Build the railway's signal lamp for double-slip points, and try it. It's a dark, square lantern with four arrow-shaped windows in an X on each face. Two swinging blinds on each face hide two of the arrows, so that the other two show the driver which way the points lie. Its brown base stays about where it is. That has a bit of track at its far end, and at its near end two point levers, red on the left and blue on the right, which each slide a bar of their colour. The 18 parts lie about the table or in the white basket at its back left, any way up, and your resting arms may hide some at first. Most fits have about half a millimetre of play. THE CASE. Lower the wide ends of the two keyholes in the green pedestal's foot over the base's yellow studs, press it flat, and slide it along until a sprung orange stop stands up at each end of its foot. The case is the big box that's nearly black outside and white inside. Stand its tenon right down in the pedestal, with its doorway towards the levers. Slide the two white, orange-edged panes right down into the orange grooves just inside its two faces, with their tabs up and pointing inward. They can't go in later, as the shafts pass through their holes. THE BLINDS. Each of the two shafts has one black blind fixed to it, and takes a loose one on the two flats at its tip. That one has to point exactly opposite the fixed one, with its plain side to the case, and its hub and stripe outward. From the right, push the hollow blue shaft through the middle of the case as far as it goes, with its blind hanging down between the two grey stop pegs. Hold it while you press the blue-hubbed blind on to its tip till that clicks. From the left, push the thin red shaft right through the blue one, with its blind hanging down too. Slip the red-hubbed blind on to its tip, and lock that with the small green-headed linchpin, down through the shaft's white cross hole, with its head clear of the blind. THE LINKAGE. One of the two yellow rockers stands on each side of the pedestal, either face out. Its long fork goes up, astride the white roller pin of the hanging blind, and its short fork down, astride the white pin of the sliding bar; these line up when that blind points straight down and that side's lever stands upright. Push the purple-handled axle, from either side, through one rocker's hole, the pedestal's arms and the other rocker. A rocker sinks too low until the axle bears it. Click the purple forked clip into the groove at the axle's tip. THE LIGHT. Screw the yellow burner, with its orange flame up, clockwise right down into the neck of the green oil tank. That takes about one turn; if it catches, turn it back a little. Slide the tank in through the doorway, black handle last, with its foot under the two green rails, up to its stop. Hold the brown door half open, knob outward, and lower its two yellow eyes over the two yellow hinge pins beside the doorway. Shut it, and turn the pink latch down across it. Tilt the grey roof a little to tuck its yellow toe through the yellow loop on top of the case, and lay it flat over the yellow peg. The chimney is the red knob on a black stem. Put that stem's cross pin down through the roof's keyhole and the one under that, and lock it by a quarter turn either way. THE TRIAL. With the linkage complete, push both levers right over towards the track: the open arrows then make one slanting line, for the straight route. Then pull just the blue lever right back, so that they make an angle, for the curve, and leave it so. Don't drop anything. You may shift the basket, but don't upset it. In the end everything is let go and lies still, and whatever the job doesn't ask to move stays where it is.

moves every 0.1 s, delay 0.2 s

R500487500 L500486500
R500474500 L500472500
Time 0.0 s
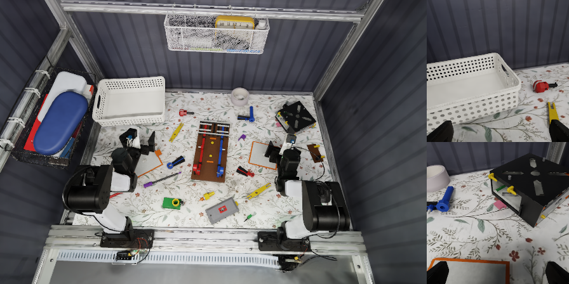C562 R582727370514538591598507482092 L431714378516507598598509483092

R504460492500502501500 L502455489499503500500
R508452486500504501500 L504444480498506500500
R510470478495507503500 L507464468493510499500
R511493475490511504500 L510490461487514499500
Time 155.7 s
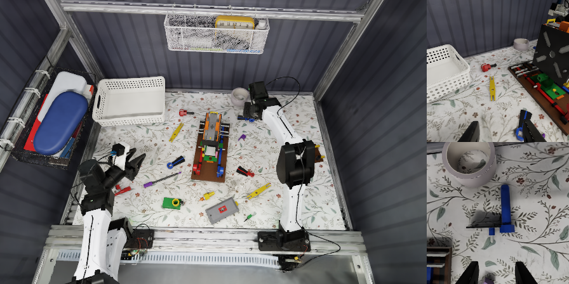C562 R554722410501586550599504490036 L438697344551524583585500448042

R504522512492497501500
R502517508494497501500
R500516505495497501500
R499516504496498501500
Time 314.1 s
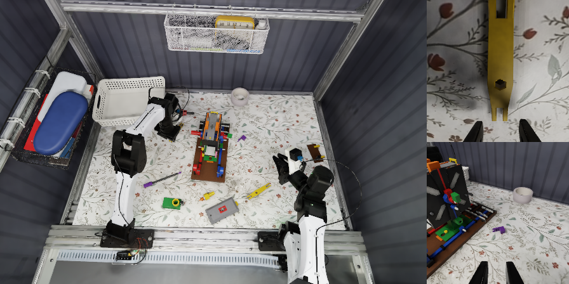C562 R565697341454525585588501548019 L456743383500600498590499456035

L501512504
L501509504
L501507504
L500507503
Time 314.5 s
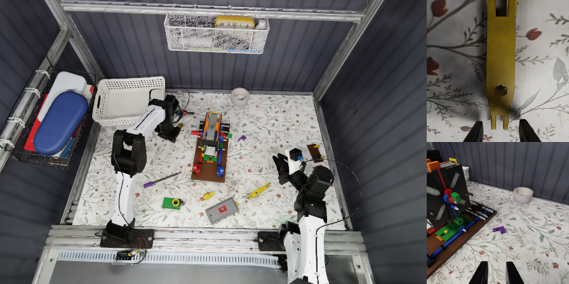C562 R565697341454525585588501548019 L456745383501600499590499456035

L500507502
L500506501
L500504501
hold
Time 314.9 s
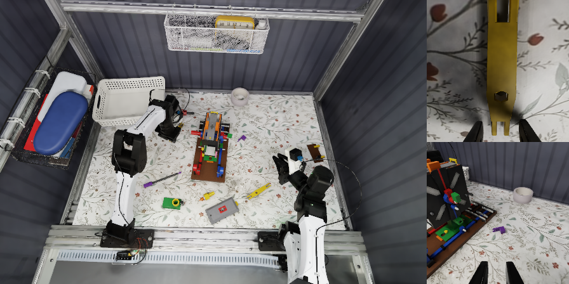C562 R565697341454525585588501548019 L456746383501600499590499456035

hold
L500501501501500500483
L500501501501499500483
L501501500500500500486
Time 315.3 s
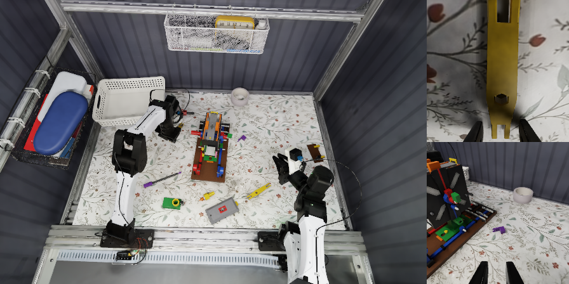C562 R565697341454525585588501548019 L456746384500600500590500456028

L501501499500500500495
hold
hold
hold
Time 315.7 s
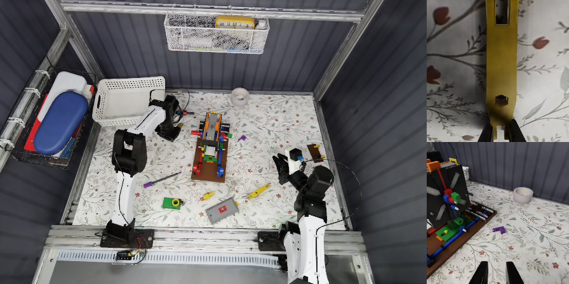C562 R565697341454525585588501548019 L456746384500600500590500456016

hold
L501501499500500500494
L501501499500500500494
L501501499500500500494
hold
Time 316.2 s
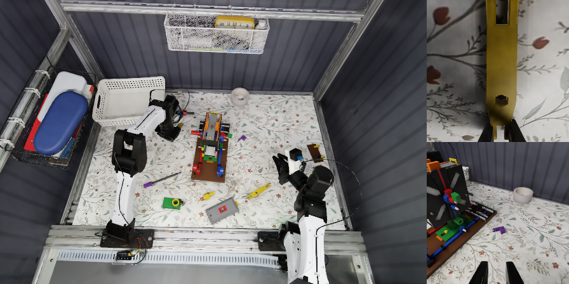C562 R565697341454525585588501548019 L456746384500600500590500456015

L501501499500500500504
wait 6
L501501499500500500490
hold
L499490496499500500504
L498479494
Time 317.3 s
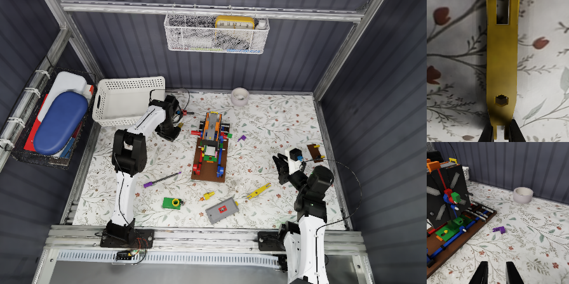C562 R565697341454525585588501548019 L456746384500600500590500456015

L489475483500506500500
L480471473500513500490
L481472475501512500490
L479472478503516499504
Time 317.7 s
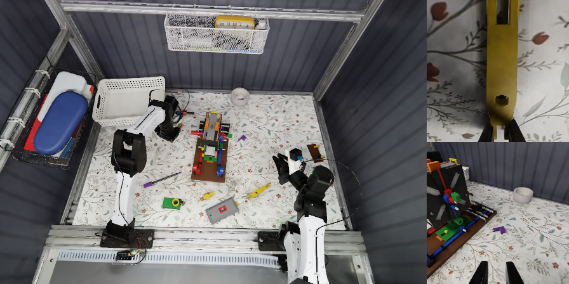C562 R565697341454525585588501548019 L452745378499600497587499451015

L479475479505519499500
L484478483505517499500
L482477483506519499490
L480477483507521499490
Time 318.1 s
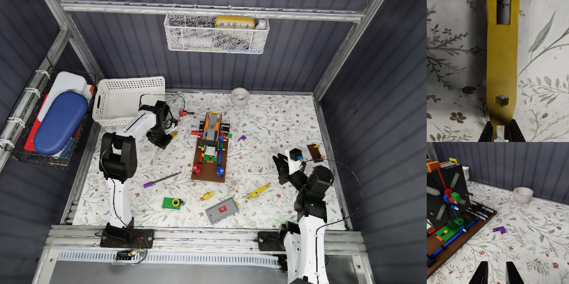C562 R565697341454525585588501548019 L446743369499600494580497441015

L484480485506517499504
L481480484506519499500
L480482484506520499500
L483484484505518499490
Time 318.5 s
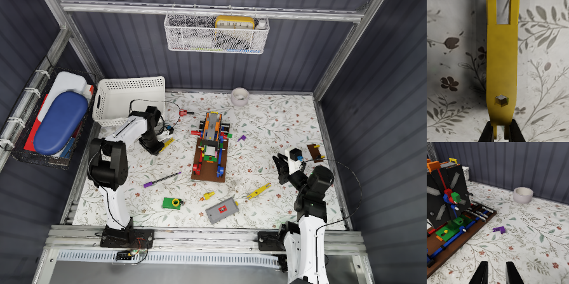C562 R565697341454525585588501548019 L439741362500600496568497427015

L484485486505517499490
L486487489506516499504
L487489488506514500500
L488489490505512500500
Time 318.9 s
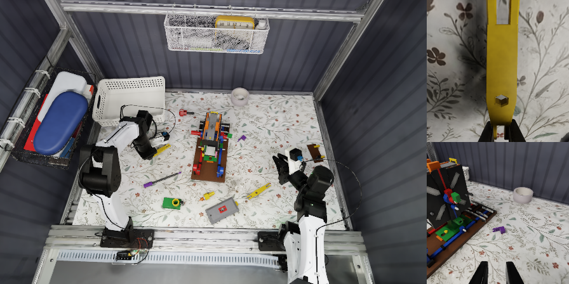C562 R565697341454525585588501548019 L433741355500600495556496417015

L493487498506509500490
L496491502506506500490
L498494503505504500504
L498496503504502500500
